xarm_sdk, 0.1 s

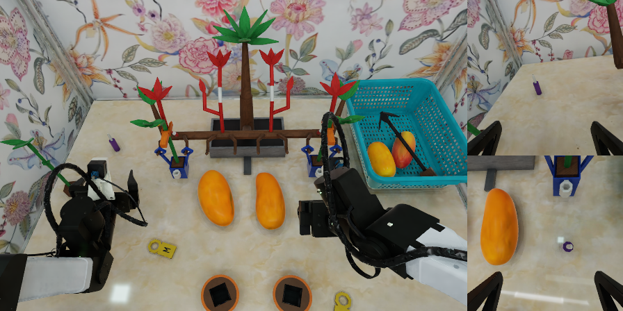R 284 -152 114, 57 11 -82, 9 -99 -7, 92. L 367 342 125, 97 19 -16, 16 -97 -21, 93. Camera -2 -1 710, 59 7 -80, 4 -100 -5
right.set_servo_cartesian([284.2, -152.2, 114.0, -175.0, -35.0, 2.0])
right.set_gripper_position(842)
left.set_servo_cartesian([367.4, 342.1, 124.6, -128.4, -74.8, -41.4])
left.set_gripper_position(850)

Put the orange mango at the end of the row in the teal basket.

right.set_servo_cartesian([299.4, -81.2, 107.6, -175.2, -43.8, -1.1])
right.set_gripper_position(847)
left.set_servo_cartesian([367.3, 342.1, 124.5, -128.5, -74.8, -41.4])
